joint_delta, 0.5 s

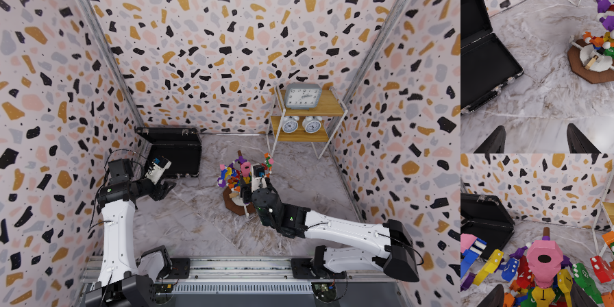R joints 67 72 51 1 49 18, 257 -23 275, 94 26 -22, 26 -97 -2, 58. L joints 20 59 60 -59 39 46, 257 287 240, 62 -46 -64, -61 -80 -1, 58. Camera -129 62 879, 64 -2 -77, 0 -100 2

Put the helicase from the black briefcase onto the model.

R501490497504500500501 L500500500500500500499
